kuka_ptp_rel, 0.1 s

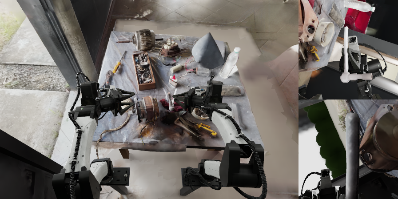R joints -1 73 46 -13 -60 72, 313 -92 191, 40 86 -32, -41 -15 -90, 13. L joints 6 60 50 -32 64 -65, 268 109 247, 43 -85 -30, 34 -15 93, 51. Camera -154 20 884, 55 1 -83, 1 -100 -1

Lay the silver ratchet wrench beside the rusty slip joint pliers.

R: PTP_REL {A1 1.63, A2 1.03, A3 -0.38, A4 4.09, A5 -0.05, A6 3.47}
R: GRIP(0.0)
L: PTP_REL {A1 -0.71, A2 0.09, A3 -1.11, A4 3.35, A5 0.51, A6 -3.14}
L: GRIP(50.6)
